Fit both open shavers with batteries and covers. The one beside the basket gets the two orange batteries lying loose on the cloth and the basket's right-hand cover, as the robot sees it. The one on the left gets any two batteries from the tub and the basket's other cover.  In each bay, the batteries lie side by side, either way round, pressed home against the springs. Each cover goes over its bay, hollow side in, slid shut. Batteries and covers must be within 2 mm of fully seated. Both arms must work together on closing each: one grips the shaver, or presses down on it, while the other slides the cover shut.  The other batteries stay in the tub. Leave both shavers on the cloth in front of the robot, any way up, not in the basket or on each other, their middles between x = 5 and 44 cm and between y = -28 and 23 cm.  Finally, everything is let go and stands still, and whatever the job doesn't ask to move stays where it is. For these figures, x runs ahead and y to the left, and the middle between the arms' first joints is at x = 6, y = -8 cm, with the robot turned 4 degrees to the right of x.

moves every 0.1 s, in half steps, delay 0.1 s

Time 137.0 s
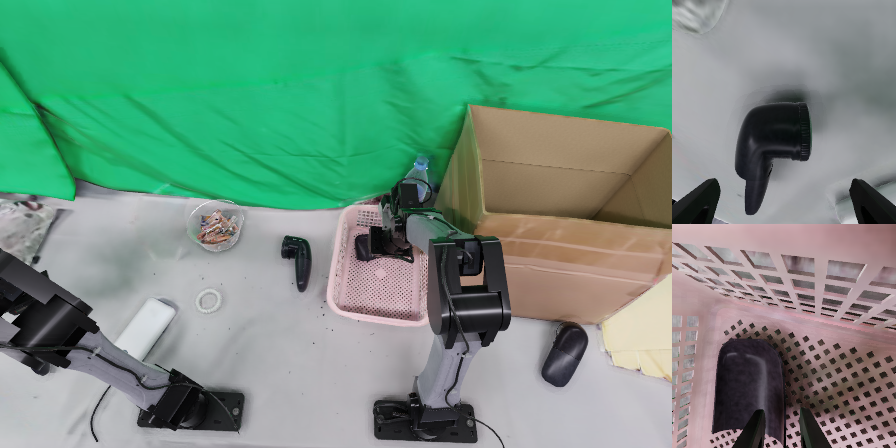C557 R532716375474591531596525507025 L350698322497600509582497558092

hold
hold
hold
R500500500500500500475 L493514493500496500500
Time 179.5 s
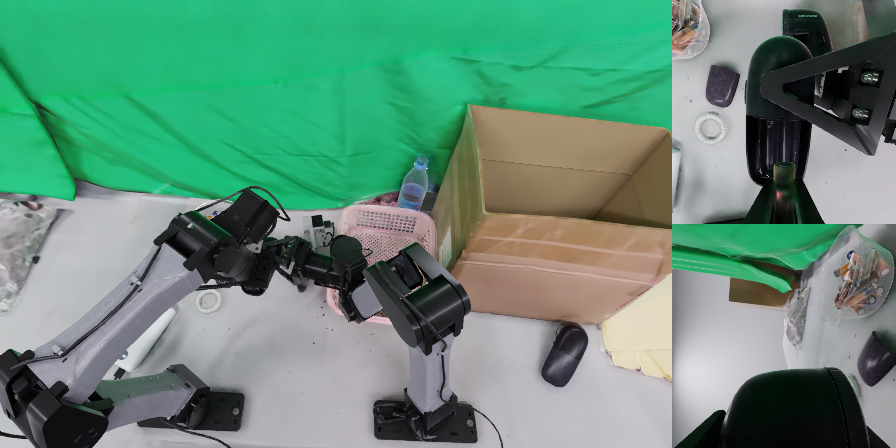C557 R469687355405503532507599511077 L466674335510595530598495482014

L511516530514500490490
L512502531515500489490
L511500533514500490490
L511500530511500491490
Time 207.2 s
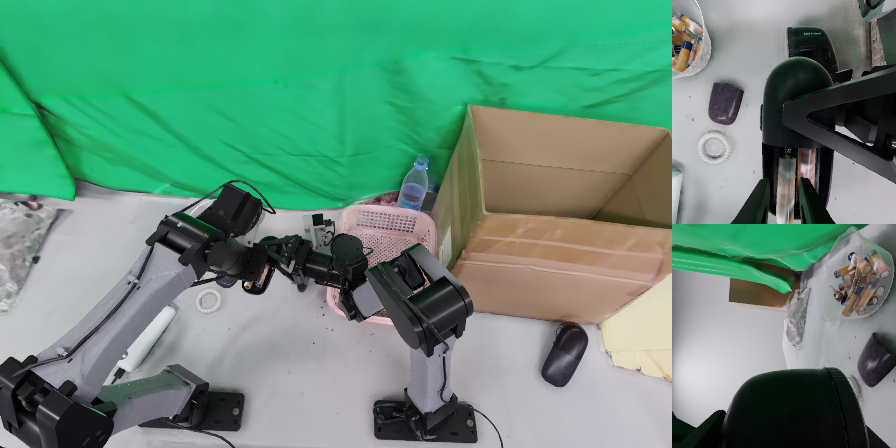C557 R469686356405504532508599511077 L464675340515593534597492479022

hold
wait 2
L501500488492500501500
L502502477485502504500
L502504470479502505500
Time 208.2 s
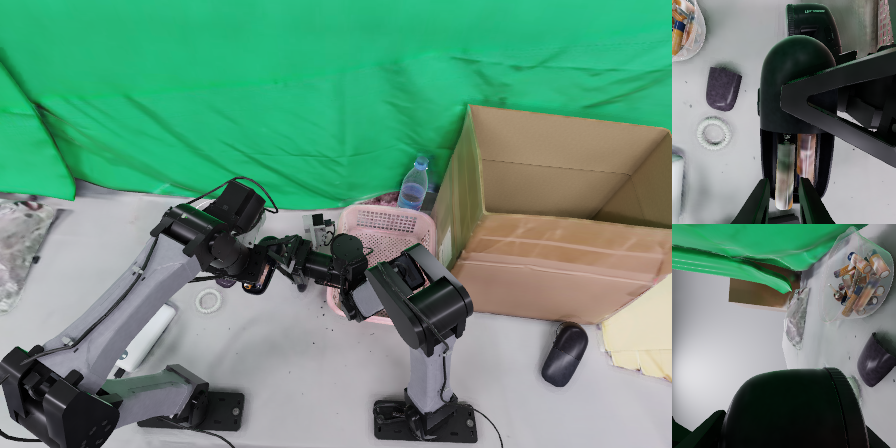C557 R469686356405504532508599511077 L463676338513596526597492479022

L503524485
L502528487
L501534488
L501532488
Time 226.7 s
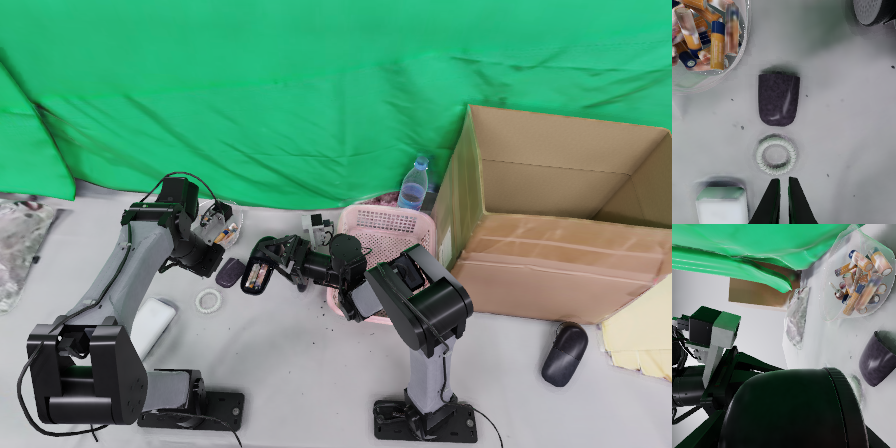C557 R468686355405504532508599511077 L439692348514597520591496459008

L496540529508508499500
L500534524508506499500
L503530520507504497500
L506528516505504496500
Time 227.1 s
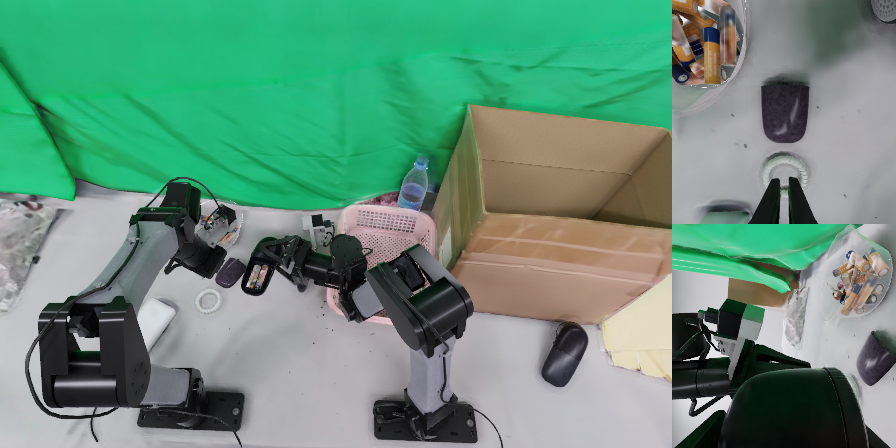C557 R469686355405504532508599511077 L439699352514597521589497455008

L506526512
L507524510
L509524509
L509524509
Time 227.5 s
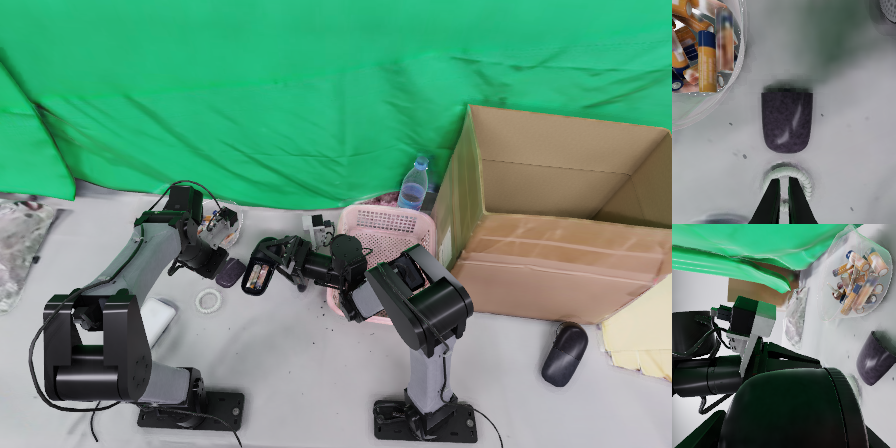C557 R469686355405504532508599511077 L439702353514597522589497455008

L510524507
L508518506
L508512503
L506508502
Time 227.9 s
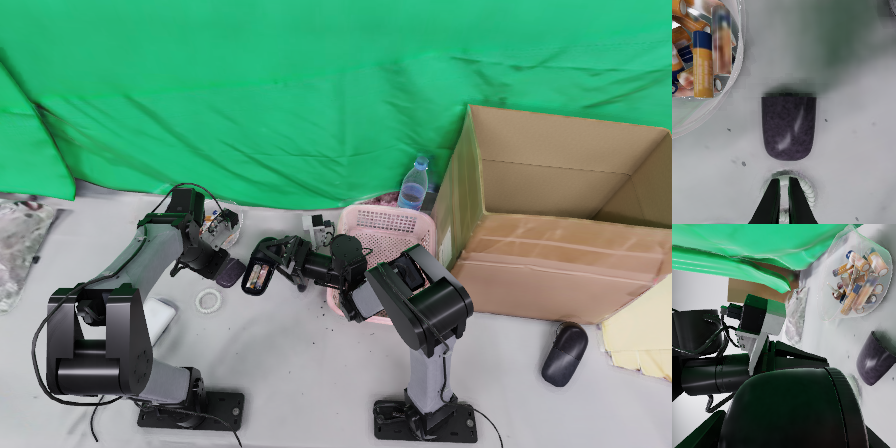C557 R469686355405504532508599511077 L439704354514596522589497455008

L507508500
L507508497
L507508497
L506506499
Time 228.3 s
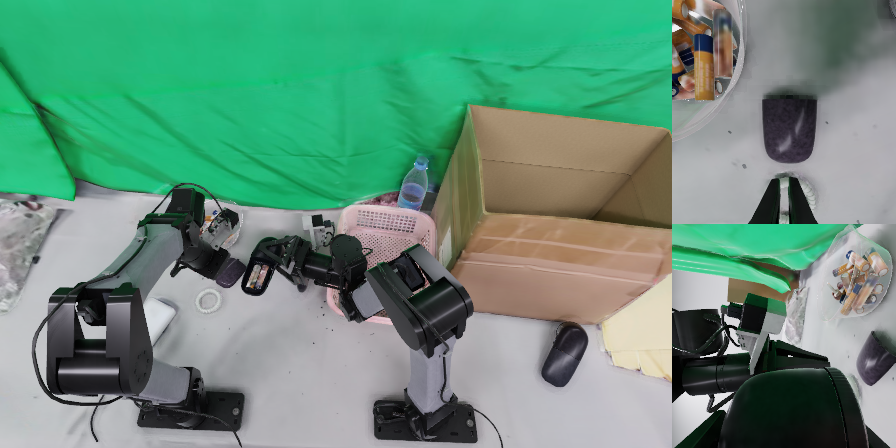C557 R469686355405504532508599511077 L439705354515596523589497455008

L504502501
L503502502
hold
hold
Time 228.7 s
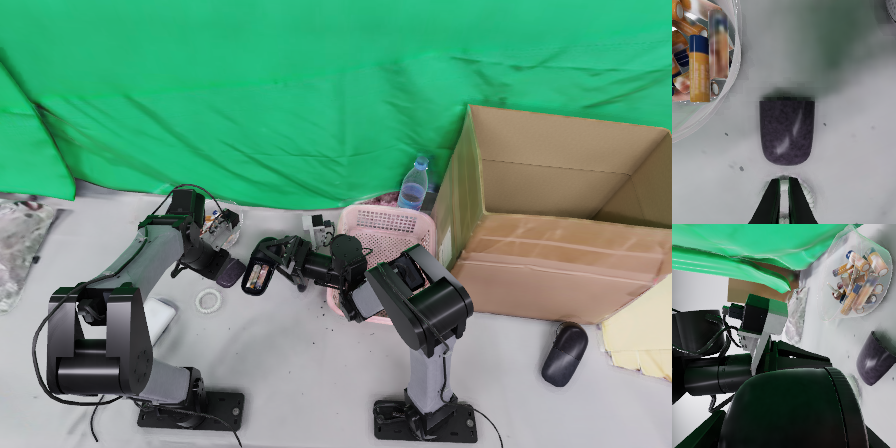C557 R469686355405504532508599511077 L439705354516596523589497454008

hold
hold
hold
L502510501500500500540
L503518502500500500540
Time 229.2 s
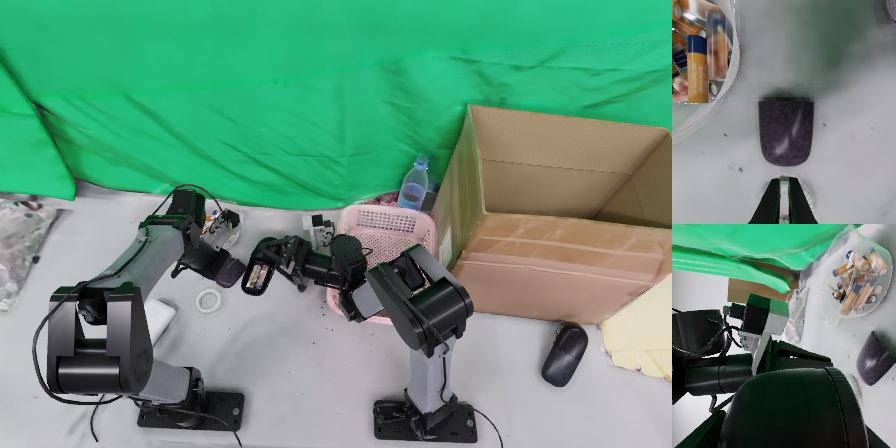C557 R469686355405504532508599511077 L439705354516596523589496454017

L504526505500498500540
L505526511502498501524
L505524513502496501513
L504524515
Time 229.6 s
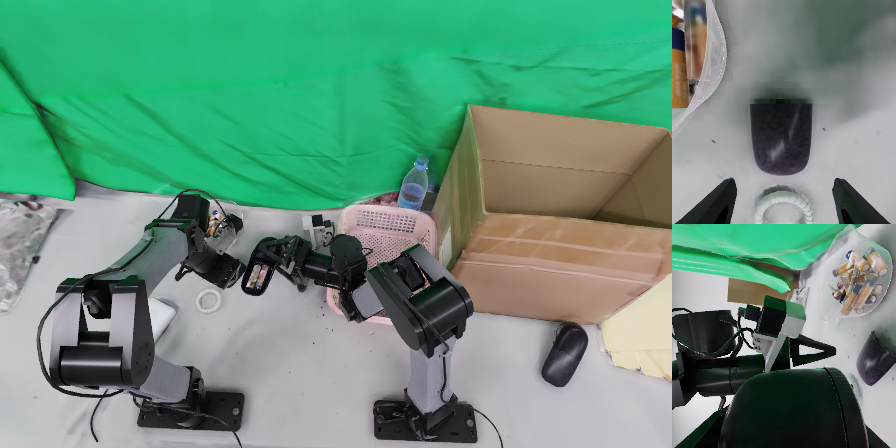C557 R469686355405504532508599511077 L441710354516596521588496453069

L500524514503494502500
L498524513503494502500
L498522513503494502500
L497518515503496502500
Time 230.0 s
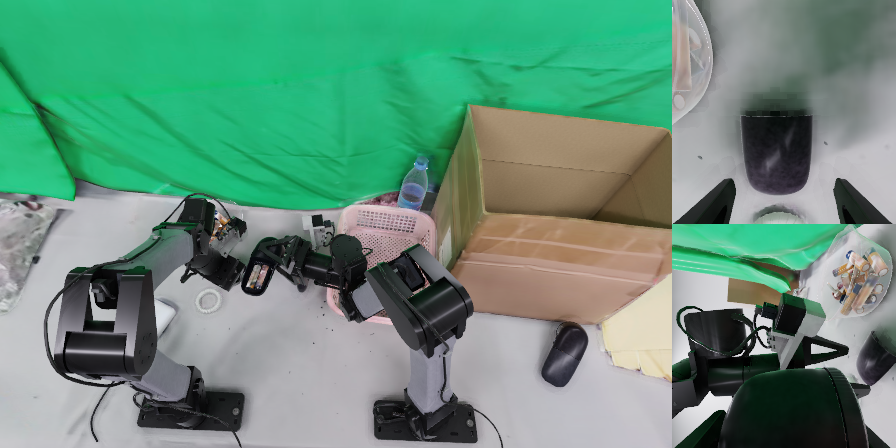C557 R469686355405504532508599511077 L442714355516596521588495453070

L497516515
L496516512
L497516510
L496516509
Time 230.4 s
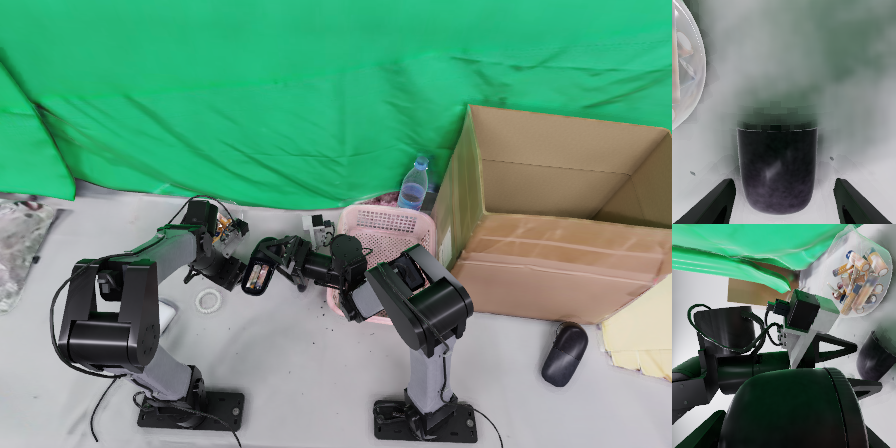C557 R469686355405504532508599511077 L442717356517596522588495453070

L496512509
L494506508503494502500
L494504505
L494504501
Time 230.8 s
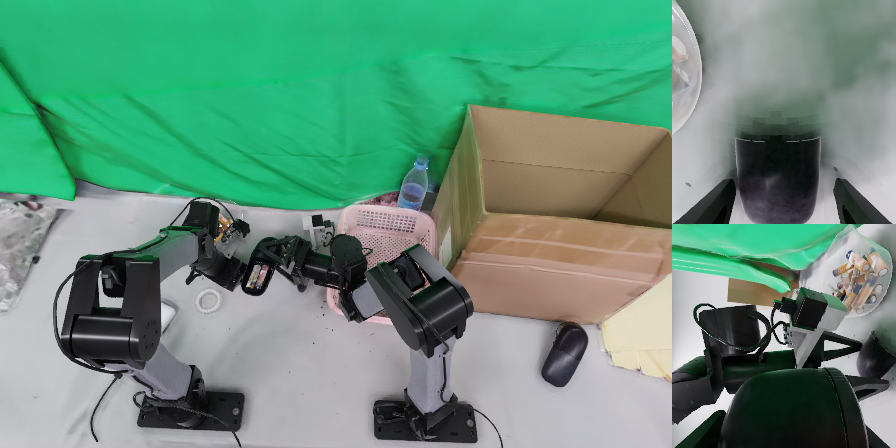C557 R469686355405504532508599511077 L442719357517596523588496453070

L494504498
L494504498
L494504498
L494504498
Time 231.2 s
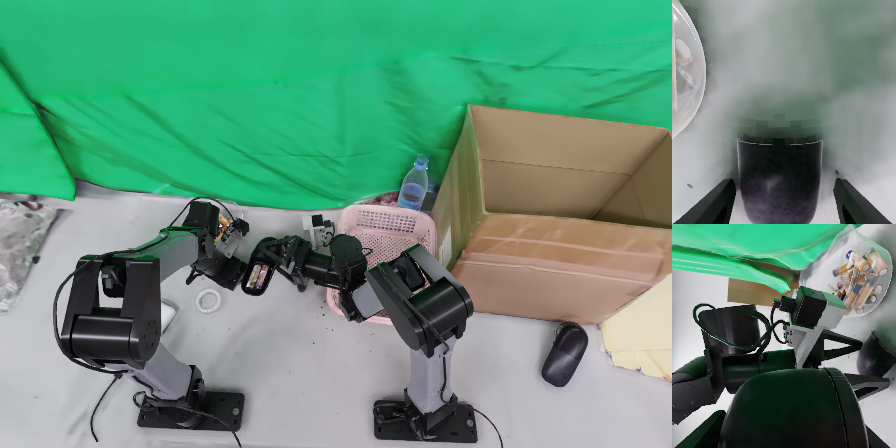C557 R469686355405504532508599511077 L442719358517596524589496454070

L495502497
L495502497
L495504497
L495502497
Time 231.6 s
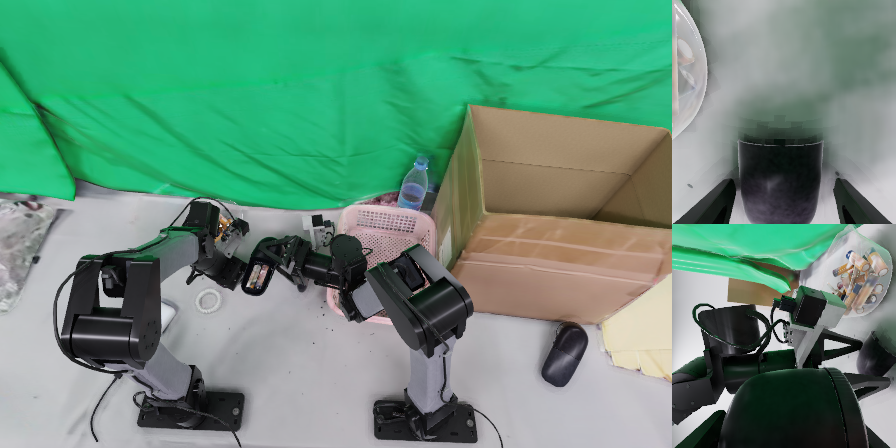C557 R469686355405504532508599511077 L442719358516596524589496455070

L495502497
L495502497
L495502497499500502478
L496502495499500502478
L496502495496500502489
L496502495
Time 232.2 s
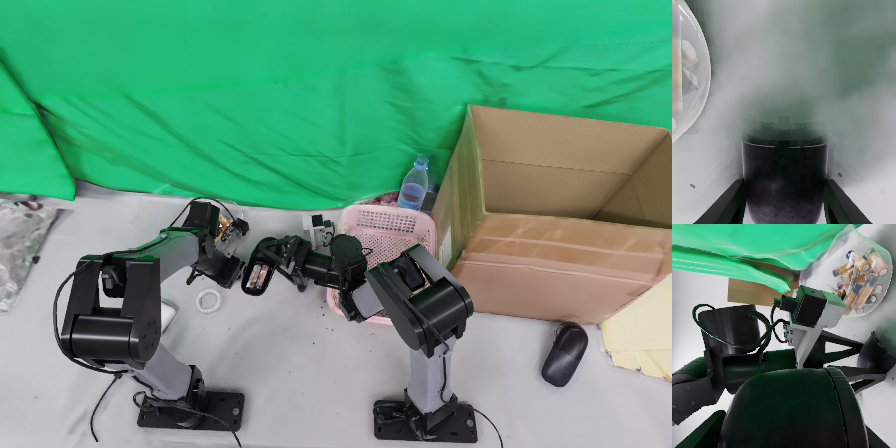C557 R469686355405504532508599511077 L442719358516596524589497455053

L496502495
L499502494
L499502494497500500506
L498502496
L500492497
L501482496
L503452492
L507420490
L512382486
L515350493507500500500
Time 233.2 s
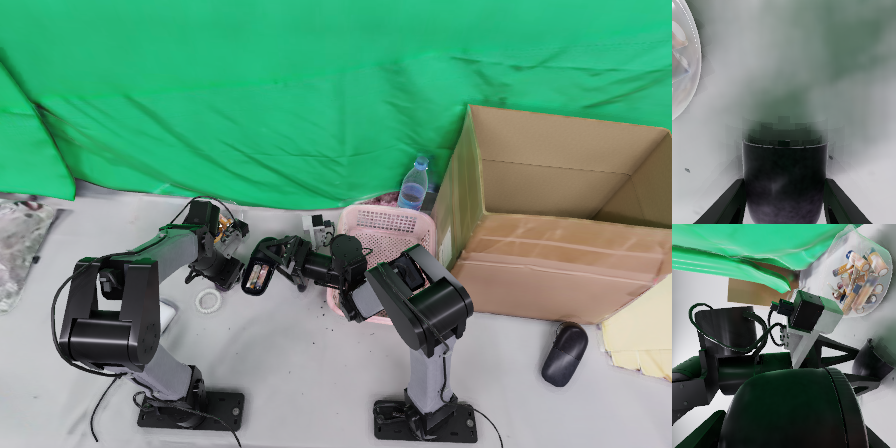C557 R469686355405504532508599511077 L442715355515597520589495455053

L506344475510496497500
L496352448505490496500
L486366416503484495500
L484372402503482495500
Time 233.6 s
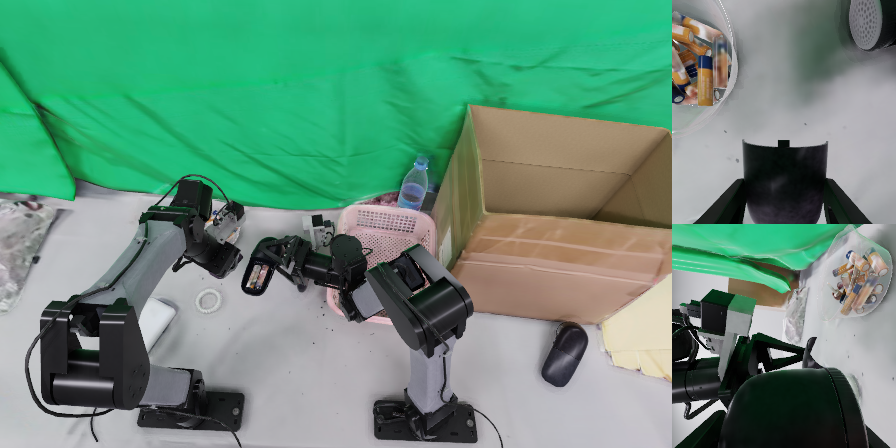C557 R469686355405504532508599511077 L444694353516596525590497456053

L492384404505480493500
L503394409506480492500
L531418426506480492500
L554438438507478490500
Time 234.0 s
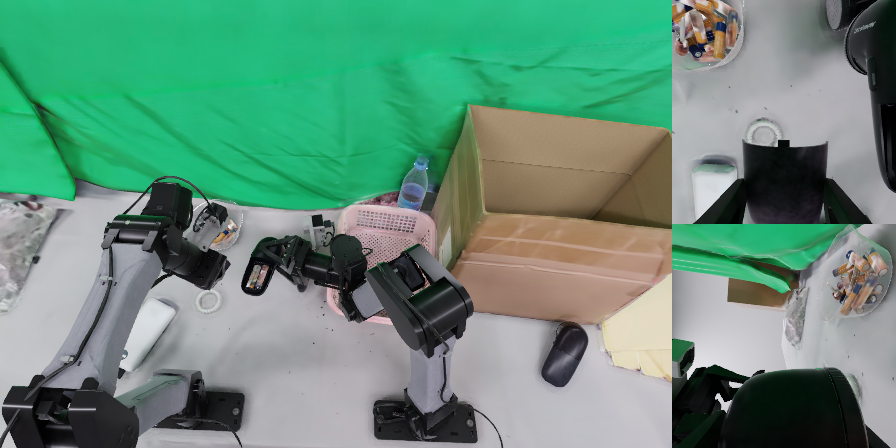C557 R469686355405504532508599511077 L443679339516595527593495463053

L558452453507480493500
L560464471510474493500
L558470485513470492500
L558474495516470492500
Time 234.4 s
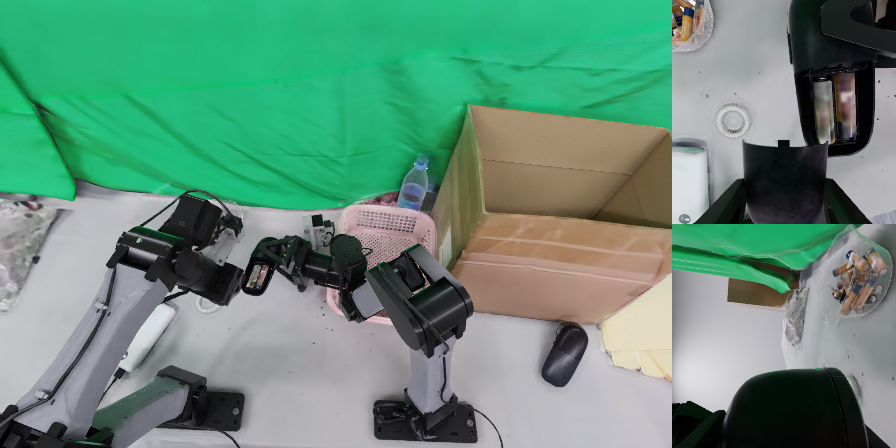C557 R469686355405504532508599511077 L454676330517595526594493466053

L540474502516472492500
L529484508516474492500
L522492511516480492500
L522498511516486492500
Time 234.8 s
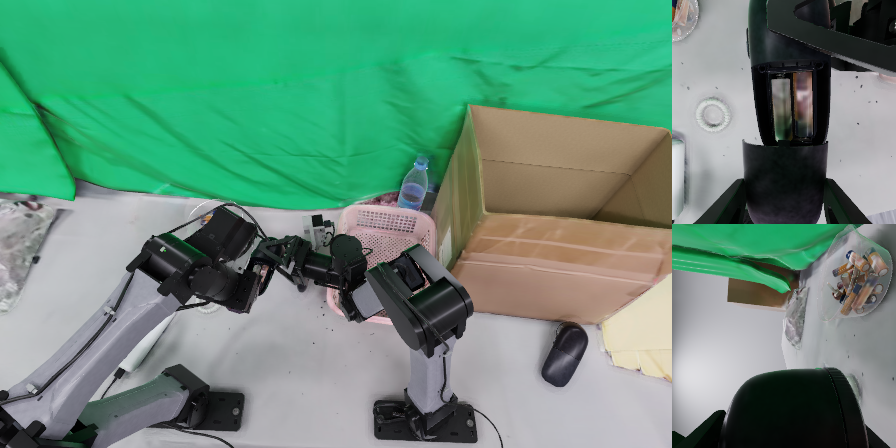C557 R469686355405504532508599511077 L461676327514595527596493473053

L519500511516488492500
L518492516517490490500
L513490519519492491500
L510490524519492491500
